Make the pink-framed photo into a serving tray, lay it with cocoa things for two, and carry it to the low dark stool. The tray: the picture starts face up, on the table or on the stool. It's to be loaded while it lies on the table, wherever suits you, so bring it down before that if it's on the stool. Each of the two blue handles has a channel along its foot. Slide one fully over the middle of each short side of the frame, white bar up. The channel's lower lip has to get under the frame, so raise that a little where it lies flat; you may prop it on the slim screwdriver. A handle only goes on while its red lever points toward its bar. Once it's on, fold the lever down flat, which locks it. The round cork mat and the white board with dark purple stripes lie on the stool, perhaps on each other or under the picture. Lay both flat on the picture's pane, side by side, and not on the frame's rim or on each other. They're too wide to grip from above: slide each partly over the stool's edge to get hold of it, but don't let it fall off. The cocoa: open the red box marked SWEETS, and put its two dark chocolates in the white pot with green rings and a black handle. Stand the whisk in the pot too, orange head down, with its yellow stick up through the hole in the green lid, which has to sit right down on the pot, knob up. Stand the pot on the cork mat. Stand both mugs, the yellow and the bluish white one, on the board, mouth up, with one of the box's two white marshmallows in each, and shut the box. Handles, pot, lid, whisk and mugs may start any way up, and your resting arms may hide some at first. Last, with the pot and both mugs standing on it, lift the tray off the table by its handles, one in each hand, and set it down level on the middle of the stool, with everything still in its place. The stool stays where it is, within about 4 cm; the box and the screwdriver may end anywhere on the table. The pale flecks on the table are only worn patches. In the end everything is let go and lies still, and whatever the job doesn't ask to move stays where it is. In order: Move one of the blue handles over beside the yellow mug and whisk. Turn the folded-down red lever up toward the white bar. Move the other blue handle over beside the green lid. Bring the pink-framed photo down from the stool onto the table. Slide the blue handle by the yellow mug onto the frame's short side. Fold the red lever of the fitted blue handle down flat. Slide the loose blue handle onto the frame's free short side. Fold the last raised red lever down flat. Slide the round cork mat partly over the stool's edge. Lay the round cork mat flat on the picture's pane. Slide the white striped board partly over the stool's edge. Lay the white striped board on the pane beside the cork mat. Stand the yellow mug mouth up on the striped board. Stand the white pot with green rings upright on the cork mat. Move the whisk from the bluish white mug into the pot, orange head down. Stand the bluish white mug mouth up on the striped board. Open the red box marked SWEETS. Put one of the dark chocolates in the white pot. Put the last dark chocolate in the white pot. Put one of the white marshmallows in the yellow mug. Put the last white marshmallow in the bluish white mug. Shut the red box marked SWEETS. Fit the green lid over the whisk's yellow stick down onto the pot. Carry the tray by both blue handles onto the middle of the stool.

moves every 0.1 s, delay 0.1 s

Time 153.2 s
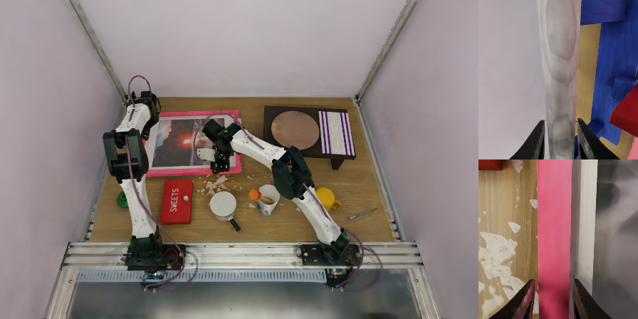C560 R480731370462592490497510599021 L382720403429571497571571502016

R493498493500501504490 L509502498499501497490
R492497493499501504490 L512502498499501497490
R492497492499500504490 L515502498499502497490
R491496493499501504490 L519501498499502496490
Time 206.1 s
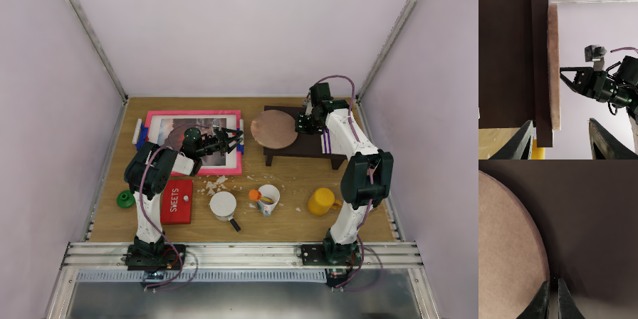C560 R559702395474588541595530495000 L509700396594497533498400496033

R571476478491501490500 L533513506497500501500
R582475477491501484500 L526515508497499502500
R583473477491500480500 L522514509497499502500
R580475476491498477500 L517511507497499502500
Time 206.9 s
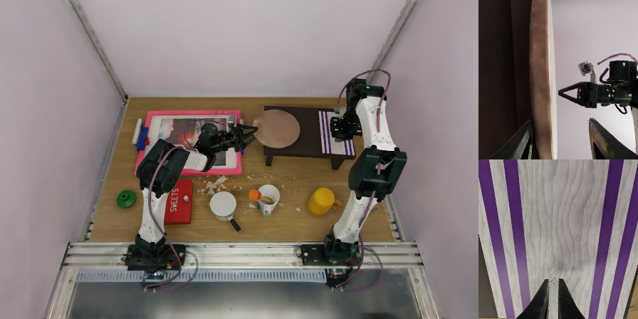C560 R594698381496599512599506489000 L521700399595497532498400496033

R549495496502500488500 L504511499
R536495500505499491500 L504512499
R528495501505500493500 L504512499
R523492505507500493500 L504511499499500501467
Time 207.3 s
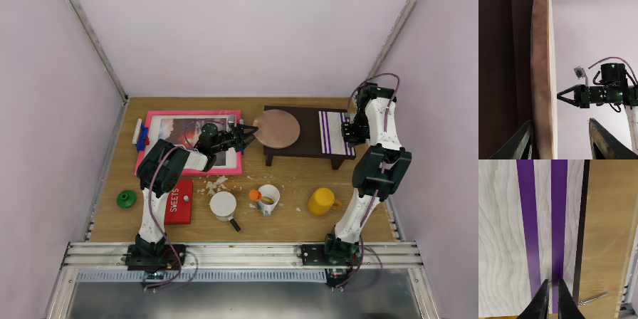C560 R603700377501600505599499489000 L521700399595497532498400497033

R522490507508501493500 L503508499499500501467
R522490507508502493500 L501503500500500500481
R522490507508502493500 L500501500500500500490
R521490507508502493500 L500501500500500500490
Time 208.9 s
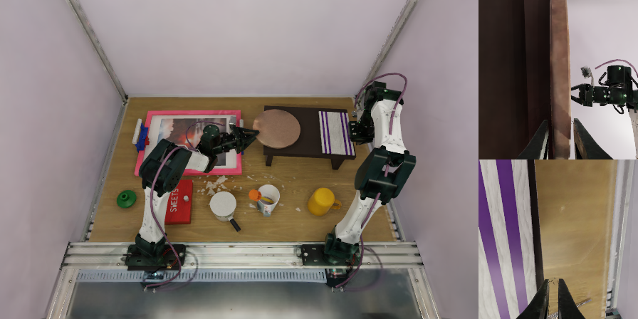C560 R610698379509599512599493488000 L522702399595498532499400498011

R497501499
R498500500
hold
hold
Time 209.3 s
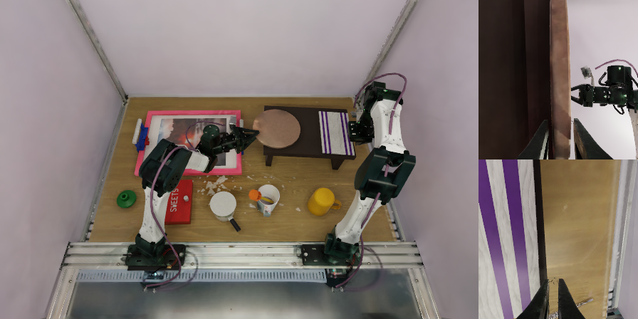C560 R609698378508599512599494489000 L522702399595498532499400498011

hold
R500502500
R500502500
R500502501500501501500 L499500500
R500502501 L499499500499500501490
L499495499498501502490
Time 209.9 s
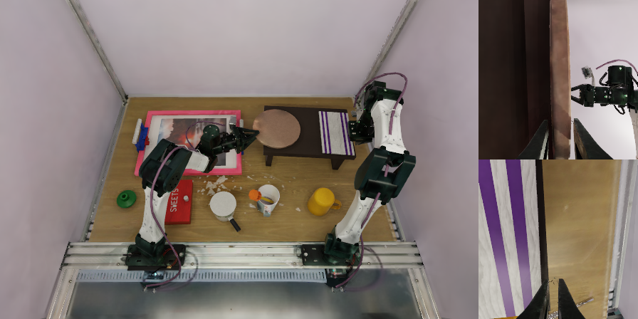C560 R609698378507599512599494489000 L522702399595498533499400498011

L499491498497501502490
L496479497496503504490
L492468495496505506490
L469465502495505509490
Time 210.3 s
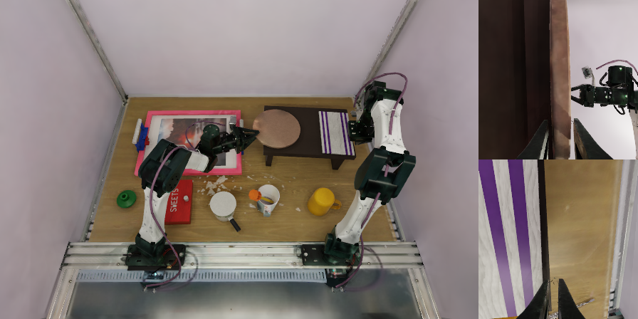C560 R609698379507599512599495489000 L522702399595500532500400499011

R501502500 L448464509495506511490
R501502500 L430467518497504511490
R501502500 L423469522497503511490
L431474514497505511490
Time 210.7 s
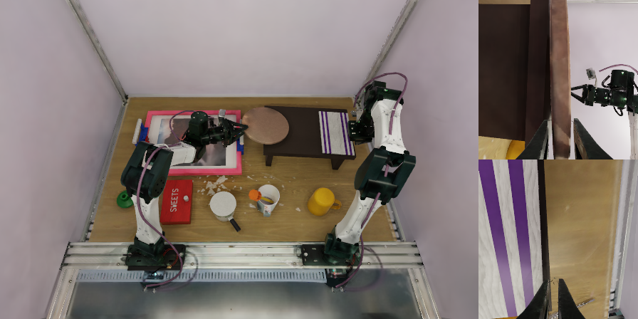C560 R609698379507599512599495488000 L507697403594512531511401506011

L440477505496508511490
L444483498495509511490
L443488493493509512490
L439491493493508513490
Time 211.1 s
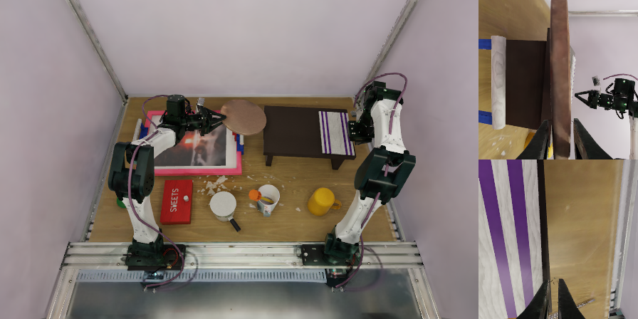C560 R609698379507599512599495488000 L486694410592525529524403508011

L435489496494507514490
L443493496495507514490
L451503492493507514490
L464515482491507514490
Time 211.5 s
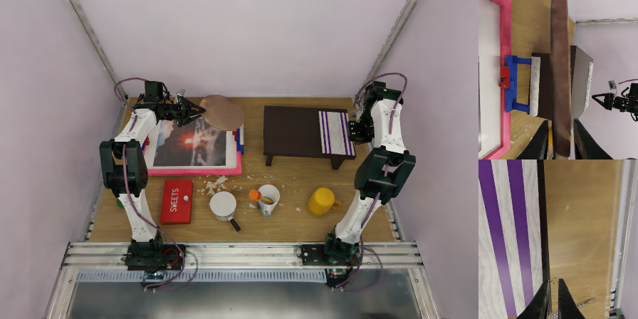C560 R609698379507599512599495488000 L468692415588538529538408507010

L472520479490506515490
L479520478492506514490
L480517482494505513490
L483516487496503509490
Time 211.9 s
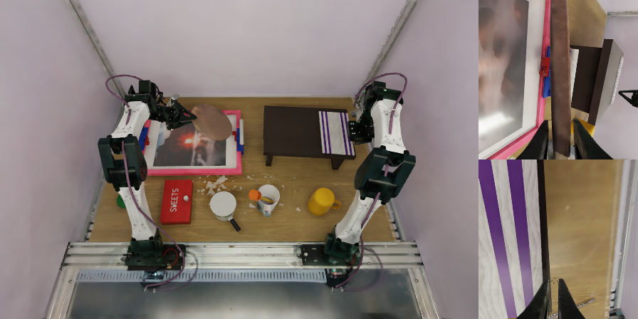C560 R609698379507599512599495488000 L460700412582553522552415512010

L486517490497502506490
L489515492497501503490
L492516491496500500490
L495513492496500499490
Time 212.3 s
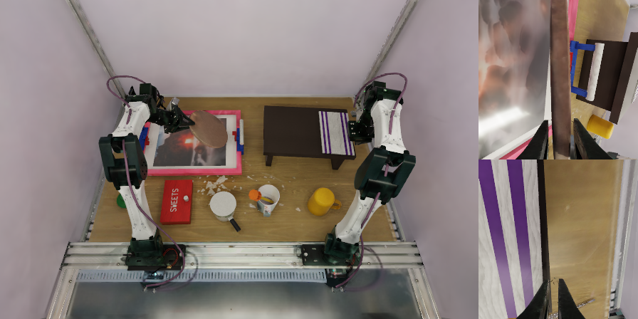C560 R609698379507599512599495488000 L457707410577561518560421511010

L496509494497499498490
L497500497498499497506
L497499497497499498500
L499496497497499498514
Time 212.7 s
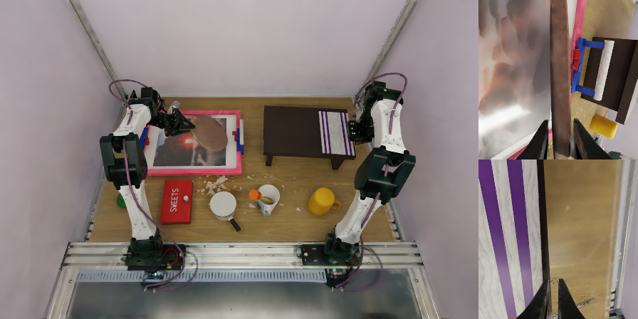C560 R609698379507599512599495488000 L457710409578561517559421512011

L502494497497499498513
L503491499498499498530
L504488501500499498520
L498496500500499498516
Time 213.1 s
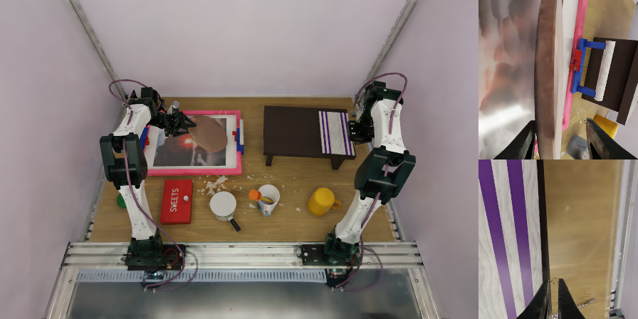C560 R609698379507599512599495488000 L457710409577561518560421512035

L493504498
L488514495
L483522493498500498500
L482526493498500498500
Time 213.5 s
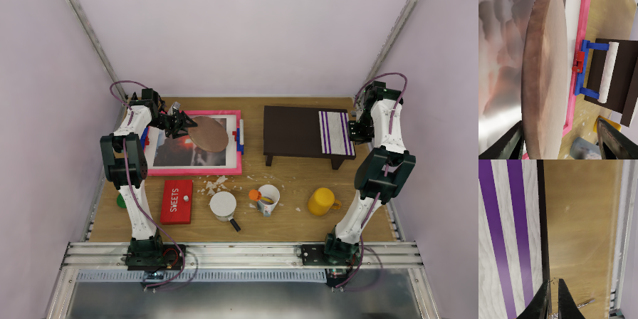C560 R609698379507599512599495488000 L457713409577561518560421511045

L480527495498499497500
L483526494499499497500
L487523495499500497500
R500500501 L490519496500500497500
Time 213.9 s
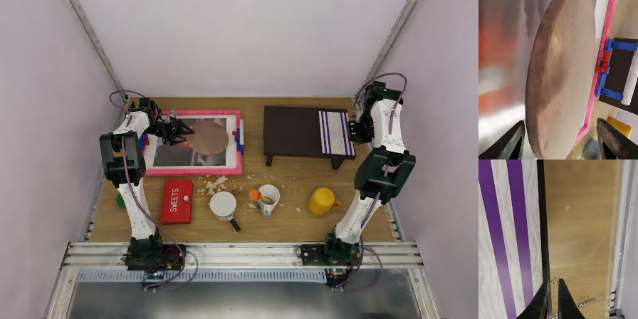C560 R609698379507599512599495488000 L451723407576562517561422513045

R500501502 L493516496500500497500
R500503502 L492515493499500496500
R500505502 L491513491498500496500
R500508502 L485507490497500496500
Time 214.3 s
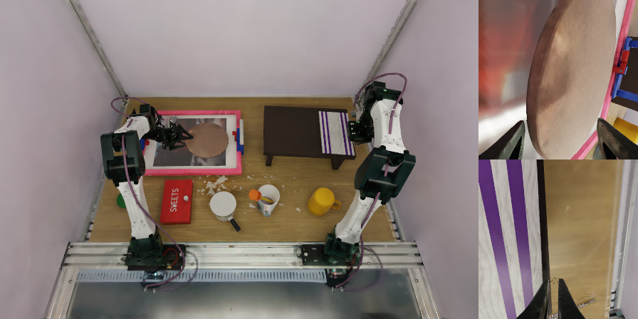C560 R609699379507599512599495488000 L450730407576562517561422512045

R500509501 L481501487496500496500
R500509501 L477492485495500496500
R500508501 L475486481493499496500
R500505501 L475472485494499496500
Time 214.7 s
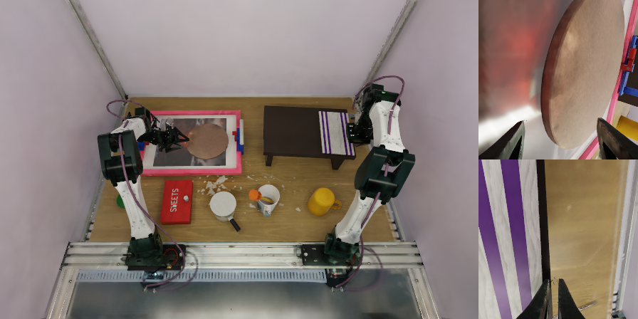C560 R609702379506599511599495488000 L445732405577562517561421511045

R500504501 L475459490496499497500
R500504501 L481456496499500497500
R500504501 L486460496
R500504501 L493472492498500497500
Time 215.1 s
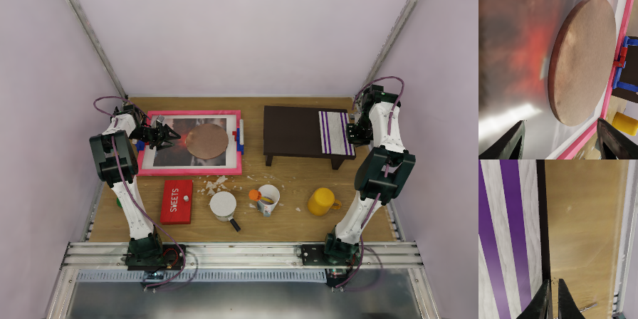C560 R609702378507599512599495488000 L438725405576562518561422512045

R500504501 L497479490497499496500
R500504501 L498483491497499496500
R500504501 L498483493498499497500
R500504501 L498483493498499497500
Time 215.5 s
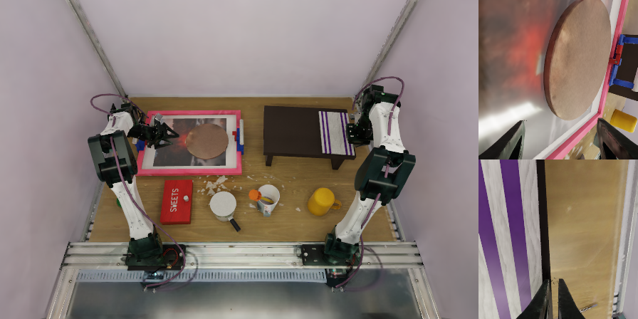C560 R609702378507599512599495488000 L437723404577562517561421512045

R500504501 L498483494498498497500
R500504501 L498483495498498497500
R500504501 L499483497500499497500
R500504501 L501484499
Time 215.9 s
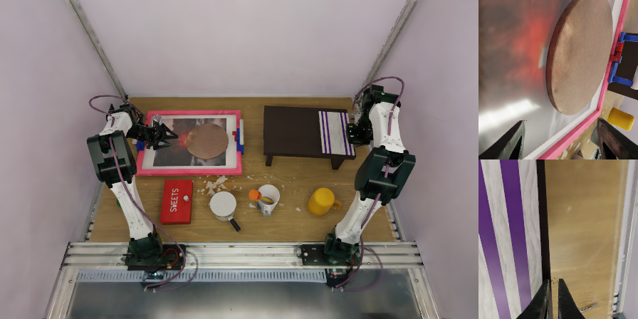C560 R609702378507599512599495488000 L436723403577562516560421515045

R500504501 L502486501
R500504501 L503490501
R500504501 L502495501
R500504501
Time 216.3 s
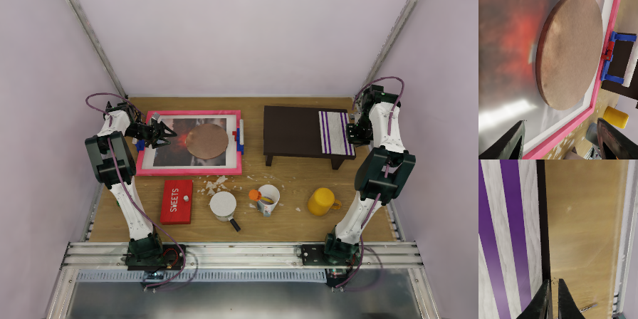C560 R609702378507599512599495488000 L436719402578560517559420514045

R500504501 L501502501
R500504501 L500503501
R500504501 L500503501
R500504501 L500503500
R500504501 L500503500
R500504501 L500503501
R500504501 L500503500
R500504501 L500503501
R500504501 L500503501
R499503500499501500500 L500503500
R498502501 L500503501
R495502501 L499503500
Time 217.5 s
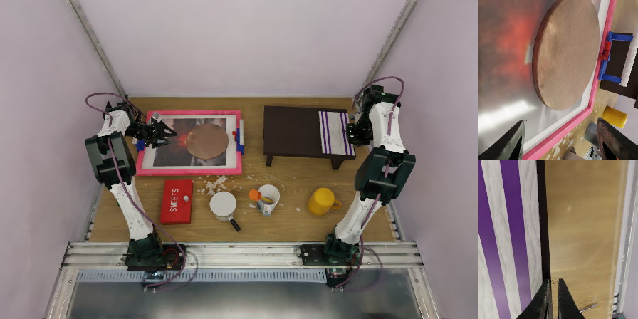C560 R609702378507599512599495488000 L436718403578560517558420513045

R491501502500502500500 L500503500
R484502502 L500503499
R478502503 L500502499
R472503503 L500503499
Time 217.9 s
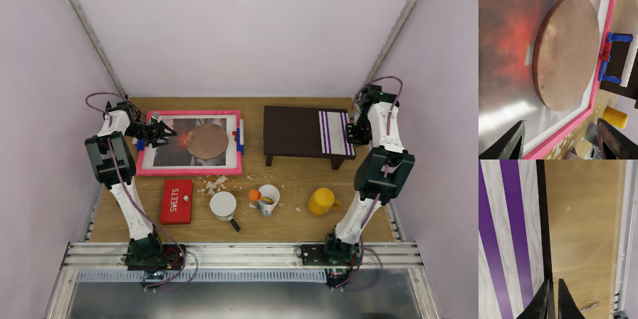C560 R608702379509599512599493486000 L436718403578560517558420513045

R466503502 L500502499
R461503501499500503500 L500502499
R458504501499500504500 L500502499
R456504500498500505500 L500502499
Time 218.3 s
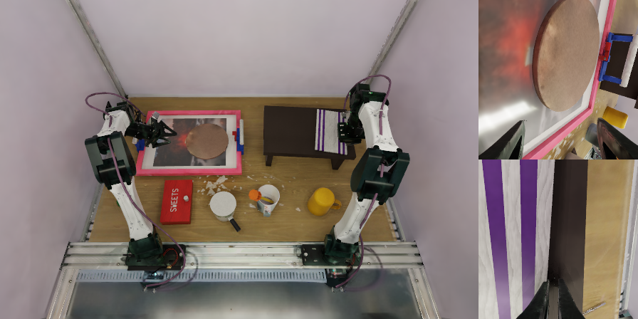C560 R601702380512598513599490486000 L436718403578560517558420513045

R456504499498501506500 L500502499
R456504498498501506500 L500502499
R457504497497501505500 L500502499
R458504497496501505500 L500502499
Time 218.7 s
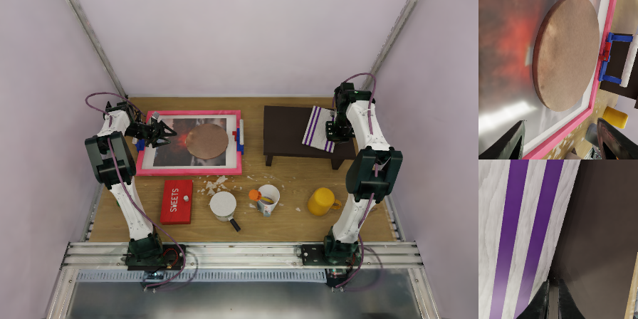C560 R591702382511598515599491486000 L436718403578560517558420513045

R458504496496501504500 L500502499
R459504497496501504500 L500502499
R460504498496501504500 L500502499
R459504498496501504500 L500502499
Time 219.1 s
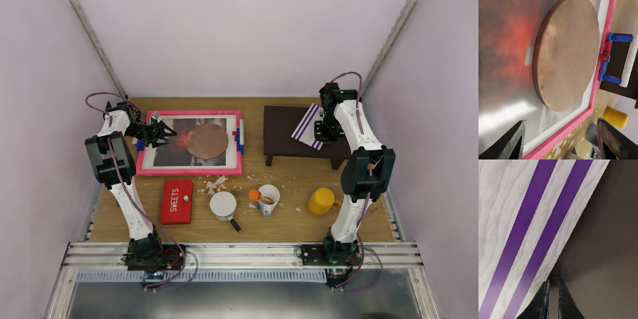C560 R581702382511598515599491487000 L436718403578560517558420513045

R460504499496501504500 L500502499
R460504499496501504500 L500502499
R460504499496501503500
R461503499496500503500
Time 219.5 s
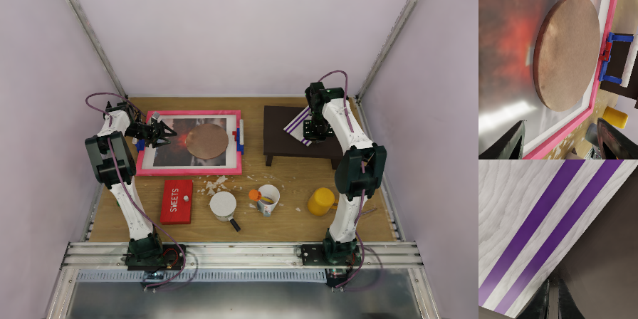C560 R571702383510598514599492487000 L436719403578560517558420513045

R462503499496500503500
R469503499497500503500
R476503499497500503500
R484503498497500503500
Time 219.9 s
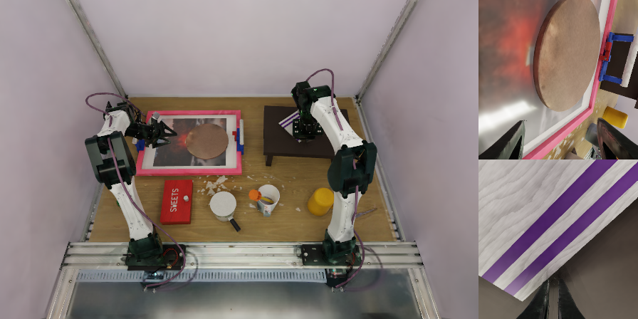C560 R562702384510599514599492487000 L436719403578560517558420513045

R489503498497500503500
R493501495496499502500 L507495506503498498500
R496499492494498501500 L514489512507496495500
R501492496495497502500 L531483510510494490500
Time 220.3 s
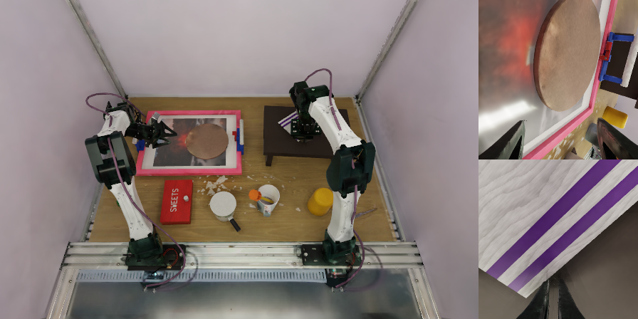C560 R561702384509599514599493487000 L436720403578560517558420514045

R505485500496495502500 L547472508514493486500
R514474523504491503500 L566459502517494482500
R522464543513487505500 L575446502521494480500
R536469550519482505500 L575444502523494478496
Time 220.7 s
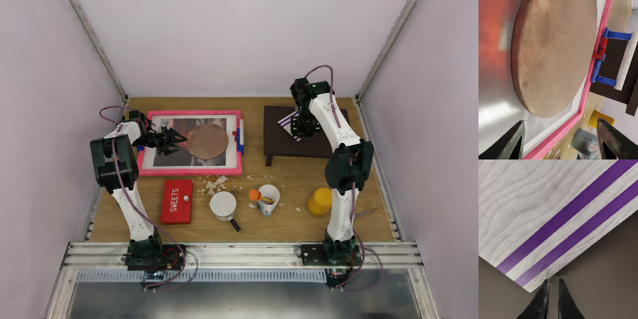C560 R562697390504599517600497492000 L453721397584549523546413518045

R544479545520477505500 L572446501522493477500
R545489541521473505500 L569448501521492476495
R543484543526471506500 L572449497521492475500
R541475546530470506500 L580448490520492474500
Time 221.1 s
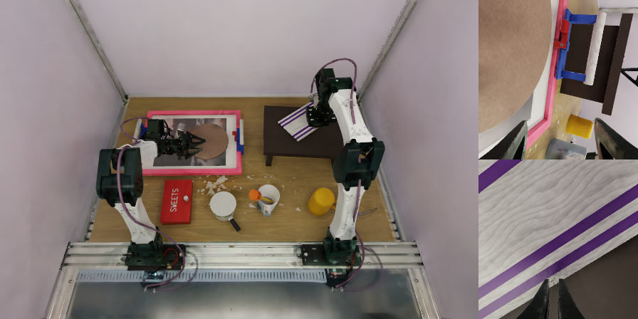C560 R576699399496596526600503505000 L469718394589536529533407515040

R540470548532470506500 L586446484521491472500
R538470546531473505500 L587447481520491473500
R536474542528476504500 L586449479519492472500
R526481533522481503500 L571454484516492475500
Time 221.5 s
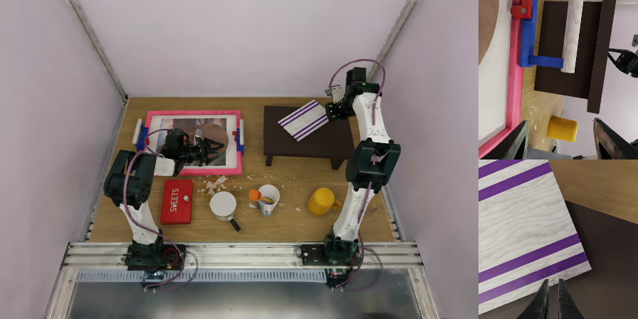C560 R592698410482588545596506526000 L490715388592522531520402510040

R517487527517484502500 L552462490513492479500
R505489520512488501500 L524465501511491483500
R499486515509491500500 L504463512511491487500
R498482512508494500500 L495467515511491490500
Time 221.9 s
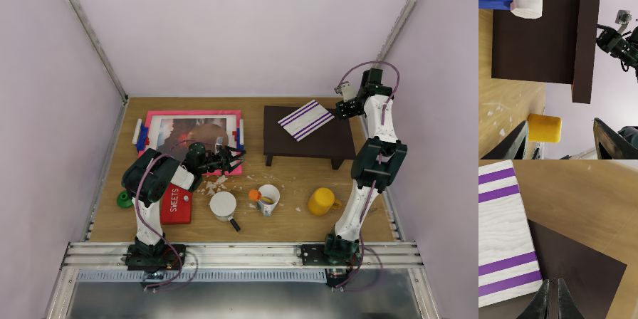C560 R599699415474582551593506537000 L509711380595508531506400506040

R499481511508496500500 L495474511509493493500
R499484509507497500500 L496479509508495495500
R500486508506497500500 L496481508507495495500
R500487507505498500500 L497483507506496496500
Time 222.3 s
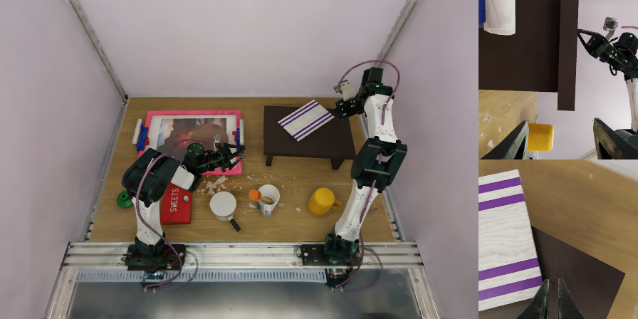C560 R599698416473580553592505540000 L508708382594503535503400503040

R501489506504499500500 L498485505506497496500
R501495503 L499489503504499498500
L500492501503500499500
R502503499 L500496500
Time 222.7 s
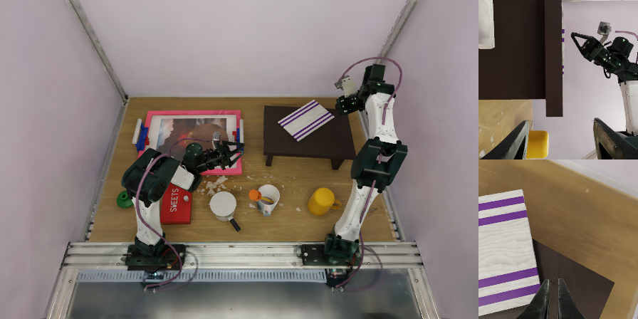C560 R598694418472578556591503541000 L507705384592499538500400499040

R502503499 L500497500
R501503499 L501497500
R500502499 L501497499
R500502499 L501497499
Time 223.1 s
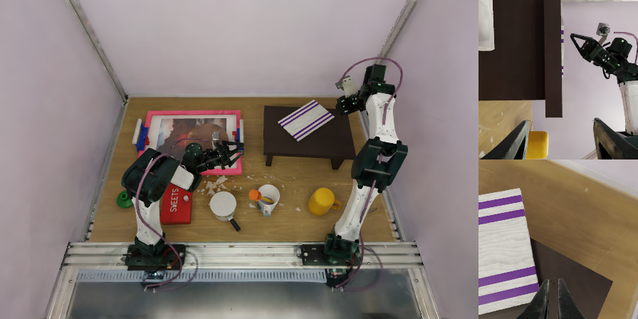C560 R599694418472578556591503541000 L507704384592499538500400498040

R499502499 L501497500
L501497500
L501497500
L501497500
L501497500
L501497500
L501498500
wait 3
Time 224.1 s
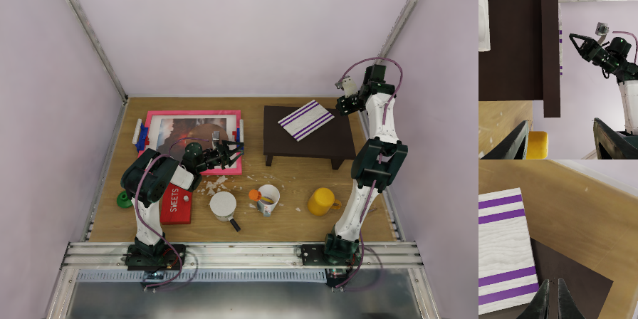C560 R599694418472578556591503541000 L507704384592499538500400498040

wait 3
R500503504502495496500
R500507508504491492500
R498514513505488490500
R498521518504486489500
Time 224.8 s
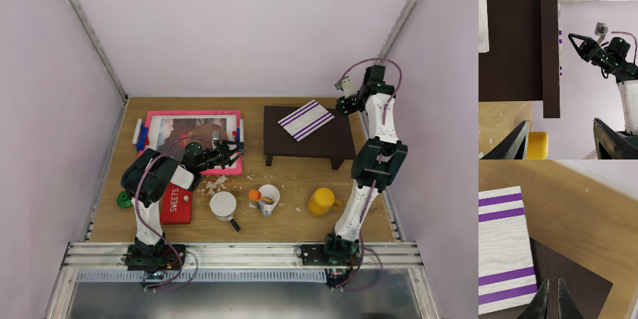C560 R599695419472578556590501544000 L507704384592499538500400498040

R497524515503489491500
R496523510501492494500
R497514505501495496500
R498506503502497497500
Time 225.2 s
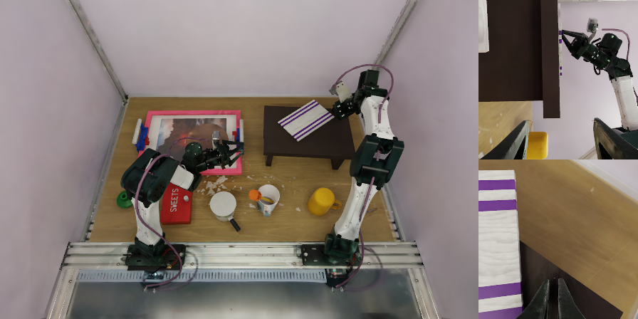C560 R599703422472579554585495552000 L507704384592499538500400498040

R498506500500498498500
R498506499
R495504496499499498500
R493503495
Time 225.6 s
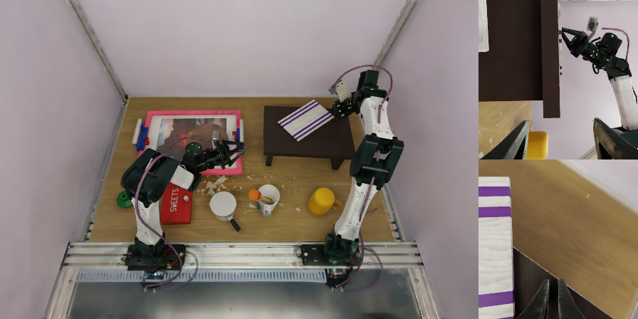C560 R599703423472577557585492552000 L507704384593499538500400498040

R486503491
R478503486498500499500
R471504481497500499500
R465504477496500500500
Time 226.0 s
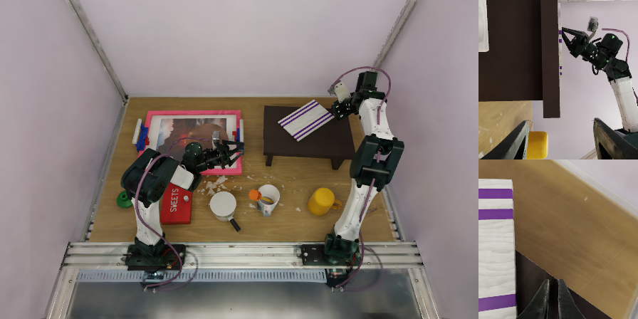C560 R598703423473576559585489552000 L507704384593499538500400498040

R464504476495500501500
R466505475495501501500
R467505475495501501500
R466505474495501501500
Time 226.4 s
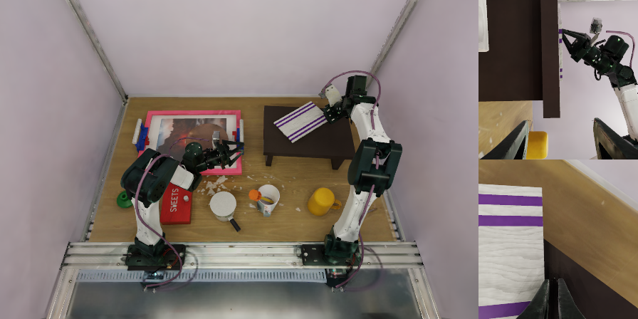C560 R589703419473576559584488553000 L507704384593499538500400498040

R466505474494501501500
R466506474494501502500
R467506474494501502500
R468506473495501501500
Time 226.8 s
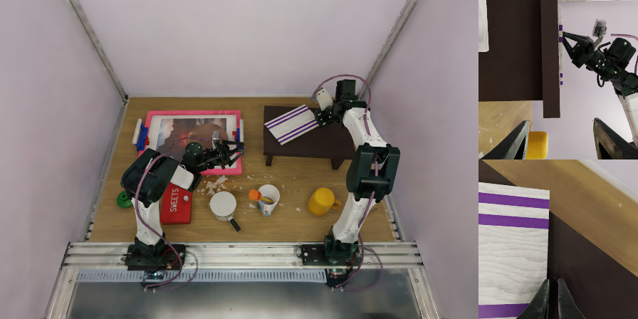C560 R579703413473576559584489553000 L507704384593499538500400498040

R468506473495501501500
R468507472495501501500
R469507473494500501500
R471508474494500501500
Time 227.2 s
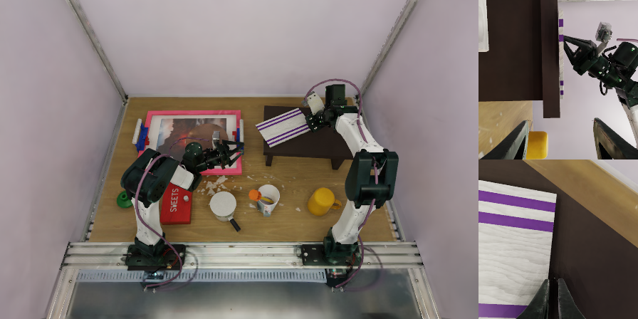C560 R571703409473576559584489553000 L507704384593499538500400498040

R477508477494500501500
R483508480494500500500
R489508483494500500500
R493508485494500500500
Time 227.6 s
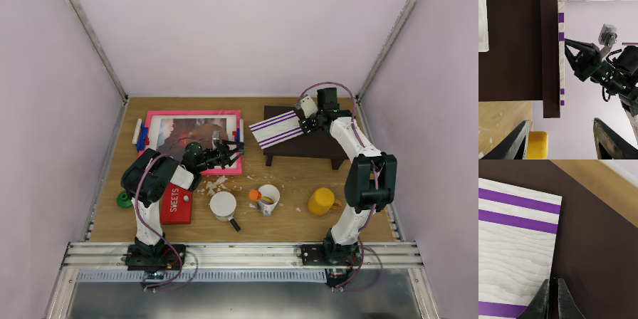C560 R565703406473576559584489553000 L507704384593499538500400498040

R494508486494500500500
R494508486494500500500
R494508486494499500500
R494508486494499500500
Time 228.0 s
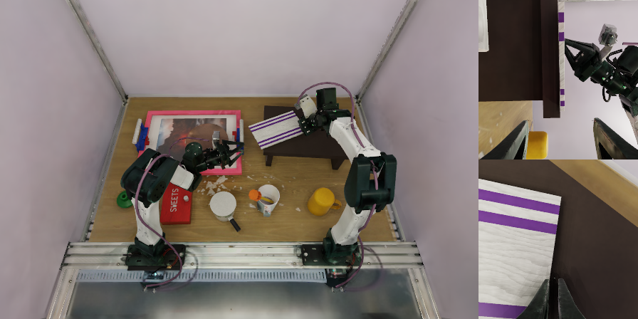C560 R565703406473576559585489552000 L507704384593499538500400498040

R495508486494499500500
R497508488494499500500
R499508490495500500500
R500507492495500500500
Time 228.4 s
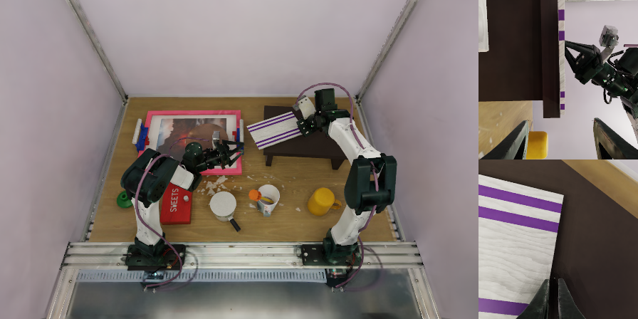C560 R564703404473577558584490553000 L507704384593499538500400498040

R500507493496500500500
R501507495496500500500
R501506495497500500500
R501506496497500500500
R501506496497500500500
R500506496497500500500
R500506496
R501506496
R501506496
R500506496
R501506496
R500506496
R501506496
R503506495496499500500 L502501502499501500500
R505507493494499500500 L504503505497502500500
R510499494493499500500 L508501514498503500500
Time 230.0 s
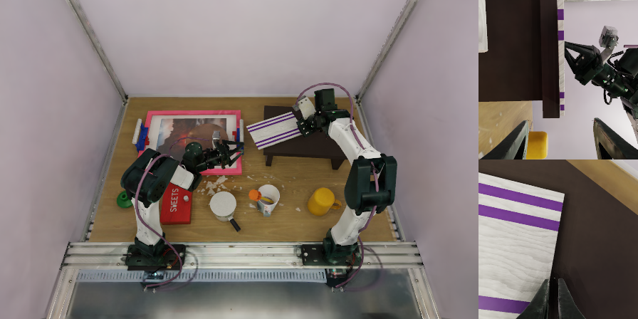C560 R564703403472577557584491553000 L507703384593498537499400496040

R516491497493499499500 L511503521497504501500
R517474504496499499500 L514507526496504501500
R518457515503500499500 L515510527494503502500
R515453522508501499500 L516514520493502502500
